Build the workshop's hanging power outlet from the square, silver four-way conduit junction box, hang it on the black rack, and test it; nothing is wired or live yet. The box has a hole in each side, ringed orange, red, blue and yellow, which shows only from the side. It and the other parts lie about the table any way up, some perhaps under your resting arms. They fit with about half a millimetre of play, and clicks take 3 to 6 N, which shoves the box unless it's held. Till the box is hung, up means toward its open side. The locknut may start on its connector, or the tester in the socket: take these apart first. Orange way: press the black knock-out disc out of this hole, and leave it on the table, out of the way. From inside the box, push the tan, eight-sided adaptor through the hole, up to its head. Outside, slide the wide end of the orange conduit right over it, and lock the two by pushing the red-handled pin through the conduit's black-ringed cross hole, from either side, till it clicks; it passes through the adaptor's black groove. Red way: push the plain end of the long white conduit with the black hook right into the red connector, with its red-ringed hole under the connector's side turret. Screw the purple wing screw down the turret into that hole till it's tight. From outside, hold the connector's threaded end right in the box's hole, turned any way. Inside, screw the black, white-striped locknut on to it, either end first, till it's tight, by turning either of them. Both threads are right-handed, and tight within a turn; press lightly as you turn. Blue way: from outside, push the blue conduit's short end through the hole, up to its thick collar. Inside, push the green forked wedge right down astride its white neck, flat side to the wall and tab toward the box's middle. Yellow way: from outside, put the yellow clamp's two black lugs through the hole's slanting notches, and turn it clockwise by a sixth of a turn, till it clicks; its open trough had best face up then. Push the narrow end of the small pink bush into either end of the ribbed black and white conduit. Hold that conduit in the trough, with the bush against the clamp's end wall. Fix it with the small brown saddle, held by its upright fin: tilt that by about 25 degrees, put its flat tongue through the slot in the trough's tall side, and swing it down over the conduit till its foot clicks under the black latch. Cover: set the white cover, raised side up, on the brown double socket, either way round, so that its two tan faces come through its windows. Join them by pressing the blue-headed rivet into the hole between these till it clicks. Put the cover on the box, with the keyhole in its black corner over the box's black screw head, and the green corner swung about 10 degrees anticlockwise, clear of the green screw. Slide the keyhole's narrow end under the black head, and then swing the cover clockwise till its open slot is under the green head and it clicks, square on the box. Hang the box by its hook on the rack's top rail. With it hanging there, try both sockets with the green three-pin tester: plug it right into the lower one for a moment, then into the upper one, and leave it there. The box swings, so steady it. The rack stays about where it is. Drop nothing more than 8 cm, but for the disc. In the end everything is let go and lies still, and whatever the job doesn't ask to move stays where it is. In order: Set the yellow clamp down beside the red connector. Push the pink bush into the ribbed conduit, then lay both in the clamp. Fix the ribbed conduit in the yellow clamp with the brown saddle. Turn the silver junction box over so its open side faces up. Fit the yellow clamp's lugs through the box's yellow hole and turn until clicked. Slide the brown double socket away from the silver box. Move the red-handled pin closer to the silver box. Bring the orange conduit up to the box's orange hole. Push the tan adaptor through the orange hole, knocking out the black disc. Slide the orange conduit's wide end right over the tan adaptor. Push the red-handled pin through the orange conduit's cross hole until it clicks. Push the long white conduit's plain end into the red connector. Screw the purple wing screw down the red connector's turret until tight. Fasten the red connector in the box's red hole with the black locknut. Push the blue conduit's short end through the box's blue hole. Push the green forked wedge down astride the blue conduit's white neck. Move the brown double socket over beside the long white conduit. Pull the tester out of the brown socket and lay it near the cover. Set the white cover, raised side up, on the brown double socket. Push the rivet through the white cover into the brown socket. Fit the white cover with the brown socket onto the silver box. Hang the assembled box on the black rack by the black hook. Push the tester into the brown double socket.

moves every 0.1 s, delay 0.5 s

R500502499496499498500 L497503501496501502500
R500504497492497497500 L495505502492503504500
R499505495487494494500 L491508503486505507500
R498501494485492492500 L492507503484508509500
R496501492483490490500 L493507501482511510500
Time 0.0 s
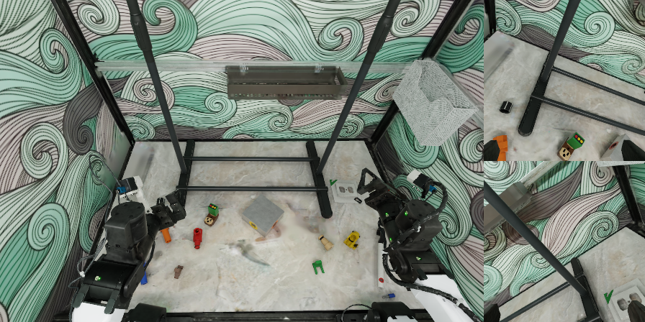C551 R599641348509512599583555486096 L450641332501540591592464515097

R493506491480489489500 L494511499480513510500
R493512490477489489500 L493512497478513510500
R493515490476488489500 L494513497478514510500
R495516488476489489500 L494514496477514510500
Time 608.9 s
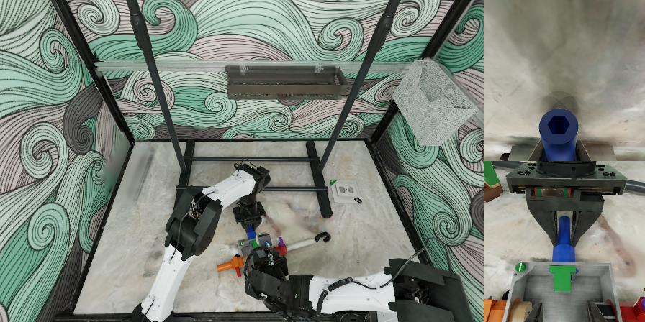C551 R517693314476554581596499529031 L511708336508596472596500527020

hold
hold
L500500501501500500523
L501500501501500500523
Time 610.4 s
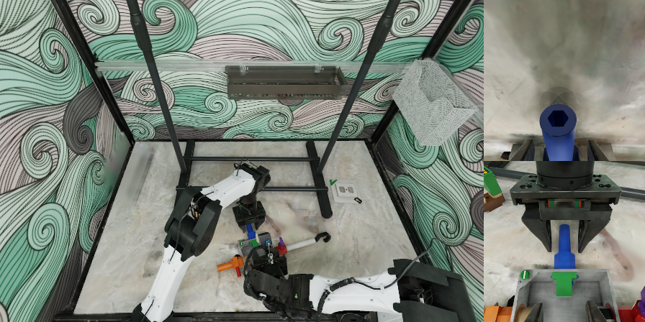C551 R517690314477552582596500527031 L511707336508596473596500527041

L498464510
R509500498498502503500 L490467511500498503500
R518500496496505505500 L480475510500497507500
R532500493493510509500 L467488509501494513507
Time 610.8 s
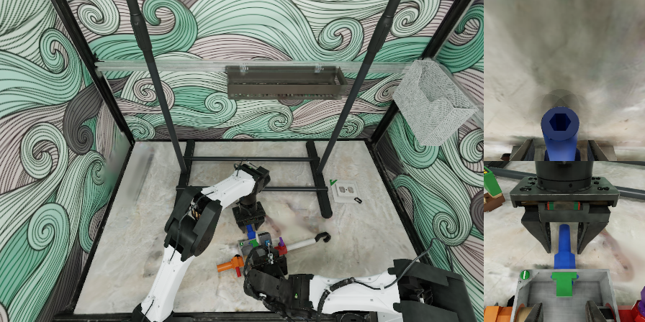C551 R517690314477552582596500527031 L511707336508596472596500527041

R541501491490513511500 L461494511503492516507
R533504493491511508500 L470496509503493513500
R536508493489512507500 L468495511504492514505
R540511493488513507500 L465494513506491516505
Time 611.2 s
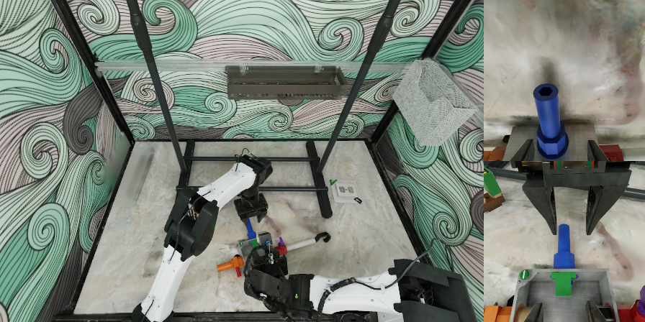C551 R518690314477552582596501526031 L512699340509597476596498528041

R537512494489512505500 L469494511505492514500
R539507503488514504500 L465492514506491516506
R539505510486516502500 L461491515508490517506
R533506509488513501500 L468491512506492514500
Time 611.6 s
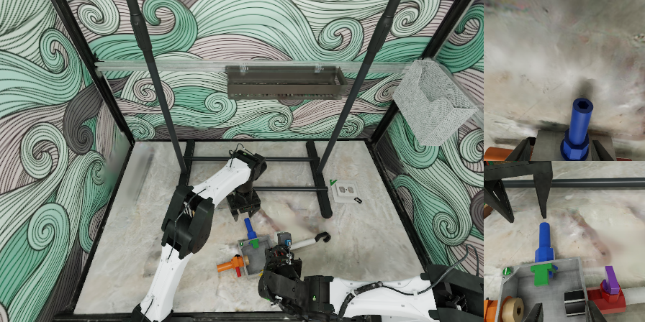C551 R527687312479554581598514516031 L504698343499598479594508534049

R530501510487512500500 L467491512508491515505
R528498514486512500500 L465491511509491517505
R523496514488511501500 L470492508507492515500
R526493513488511502500 L472496506508492515505
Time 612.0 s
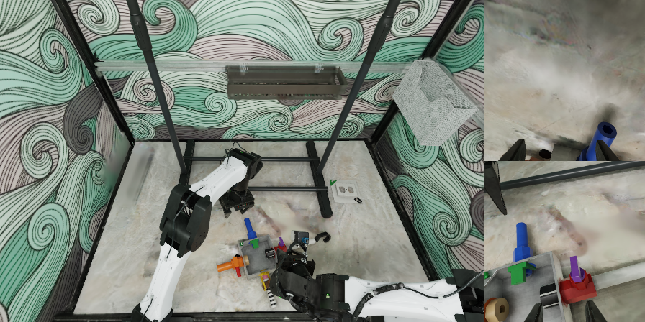C551 R537687312485560579598522502031 L496697347487598484589519541056

R528493510486511502500 L475500504509492516505
R526493509487510502500 L479501502508493515500
R528491508487511502500 L483503505512493514505
R531492505486511503500 L486504506514493514505
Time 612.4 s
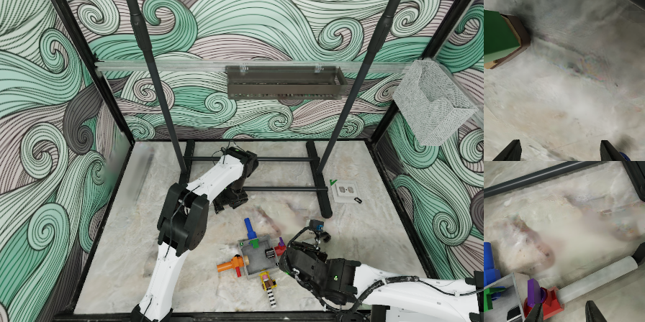C551 R548687318497567574596522483031 L488696351475596490583526550062

R528493503488509503500 L490504504513494512500
R531490501488510504500 L492504506515494512505
R532489499487510505500 L491504506517494513505
R527490499488508505500 L491503506515494511500
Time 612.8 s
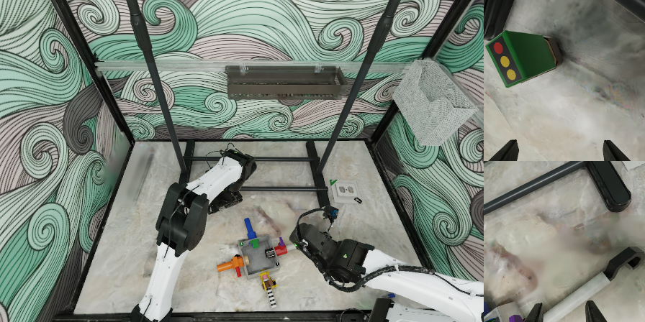C551 R557683324505574567591524467031 L481697351463593494575534557068

R529488496488509506500 L492502506517495511500
R530488491487510507500 L492501507519495511500
R525489491489508506500 L492500505517496510500
R527487488490509507500 L493499506518496510500
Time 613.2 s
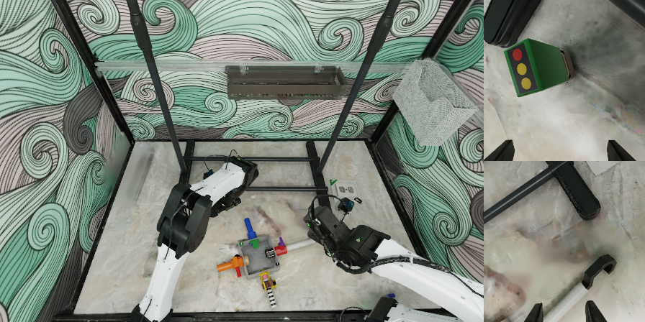C551 R567680328511580559585524452031 L478700351452588501567536565074

R528487485489510509500 L493498507520495511500
R524488486490508508500 L493497506518496509500
R525488484490509510500 L493497505520497509500
R524491480489508512500 L493498504521497509500
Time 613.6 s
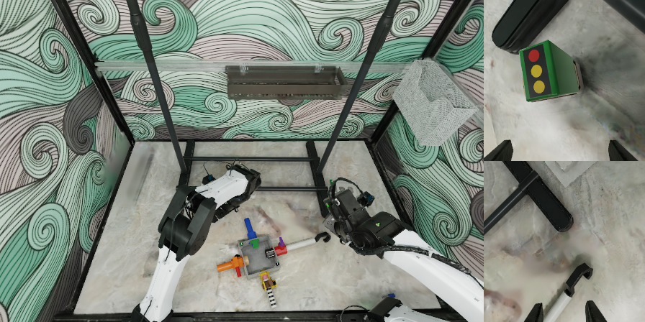C551 R578675329514585550574524438031 L476703351443582509560534573076

R520493482490506511500 L494496505518498508500
R513504484490500511500 L496495506517499507500
R505514486490494511500 L496494506516499506500
R504520488490492511500 L496494504515499506500
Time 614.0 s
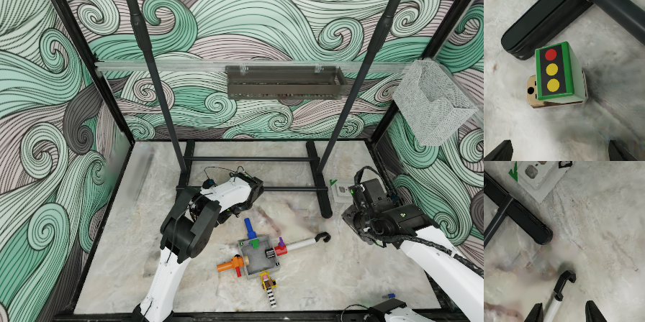C551 R589670328514589543563525426031 L474704351436575518554527579076

R502522489490492510500 L497494503513500505500
R498518492492492508500 L498493504511500504500
R496516494494492508500 L498493503510500504500
R496515495495493507500 L498493503509500504500
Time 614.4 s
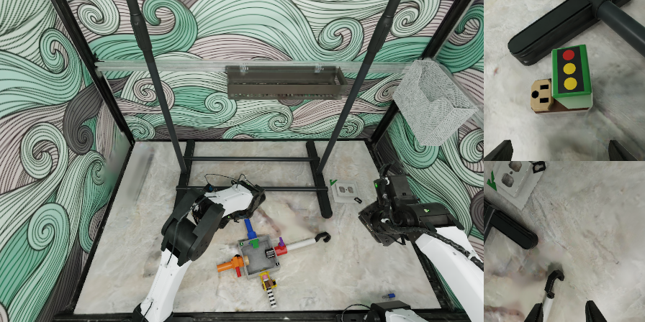C551 R597669324510593536553525419031 L473705351431567527551519584076

R497515496495493507500 L498494502508501505500
R497514497496494506500 L498494501508501505500
R497514498496494506500 L498494502508501504500
R497513498496495506500 L498494501507501504500
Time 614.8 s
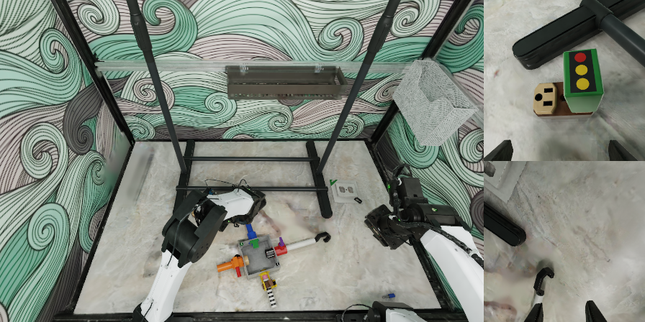C551 R600673322503595530554524419031 L472705351428562533549512586076

R496510498497496505500 L497494501509501504500
R496507499498496504500 L497494501511501505500
R495505498498497504500 L498494501509501504500
R496505498498498504500 L499494503507501504500
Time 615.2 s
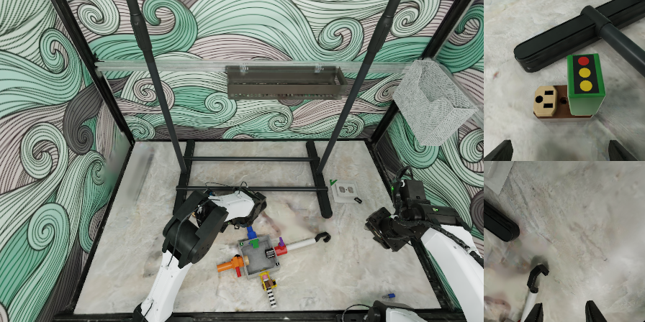C551 R601676321498596527556524420031 L472705351427559536549507587076

R496505498498498504500 L500494503504501503500
R496505498498499503500 L499495503503501503500
R497504498498499503500 L499495502502501503500
R497503499 L499495502502502503500
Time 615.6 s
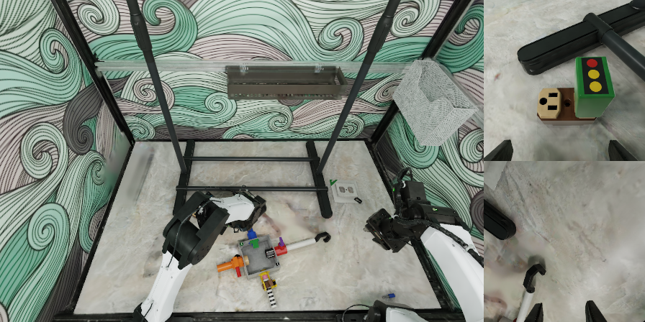C551 R601678321496596526558524422031 L471705350426554539548502588076

R498502499 L500496501501502503500
R499501499 L500497500
hold
hold
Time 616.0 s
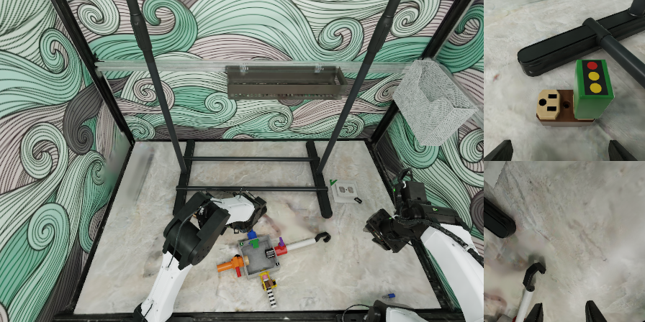C551 R601678320494597525558524422031 L471704350426552541548499588076

hold
hold
L492505504
L486508507500500500500
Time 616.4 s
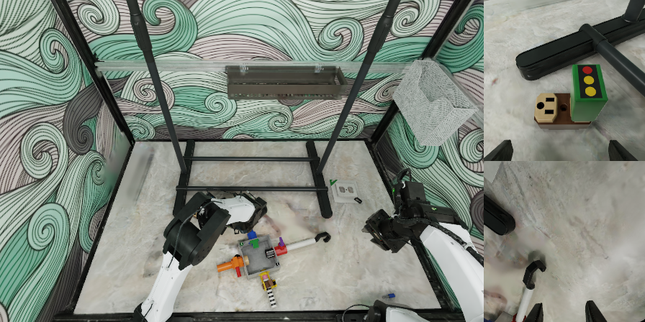C551 R600679320492597524558524422031 L471704351425550543549498587076

L486509509
L486508512
L489507514503500499500
L491507513503500499500
L492506512
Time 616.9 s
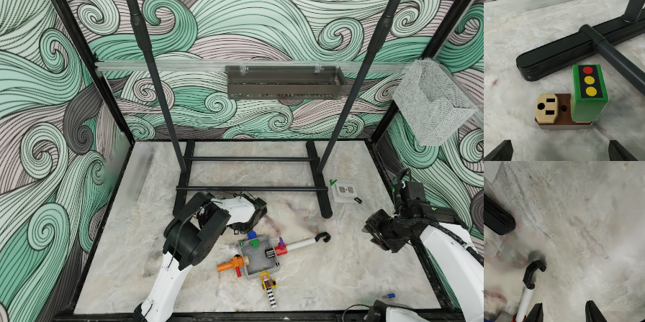C551 R600679320492597524558524422031 L470704351425550544550499587076

L493505511
L493506510
L492506509
L492506509
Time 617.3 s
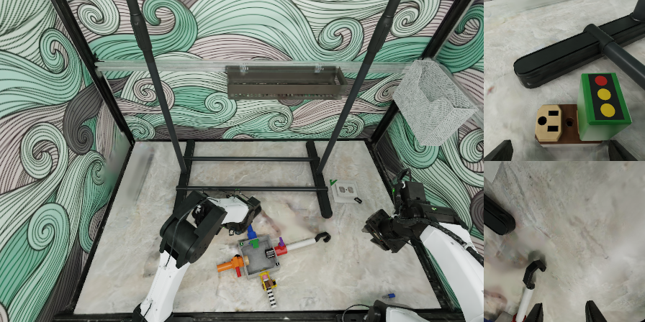C551 R600679320492597524558524422031 L466707352425549543550500587076

L494505508
L496503506
L498502505
L497502504
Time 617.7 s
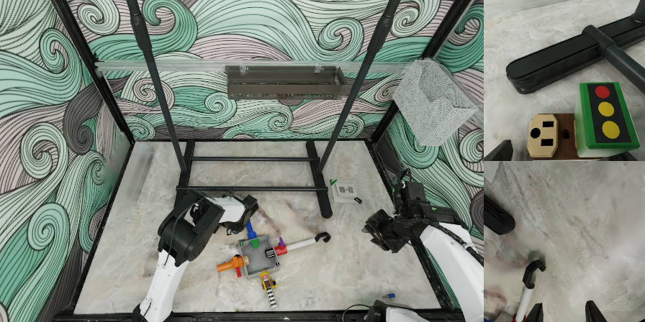C551 R600679320492597524558524422031 L464708354425549544550499587076

L497502504
L497502503
L497502503500499499460
L498502502500500500460
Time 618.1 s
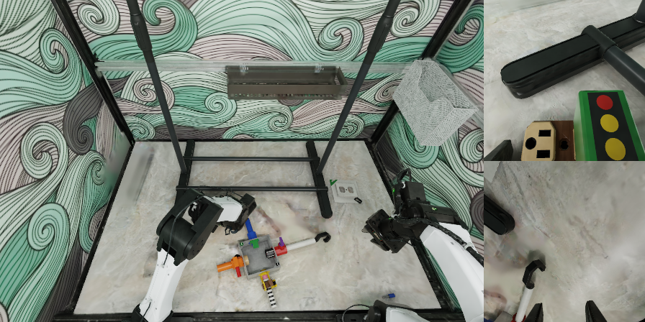C551 R600679320492597524558524422031 L463709355425549544550498586076

L499501501500500500460
L500501500500500500460
L501501500500500500460
L500501499
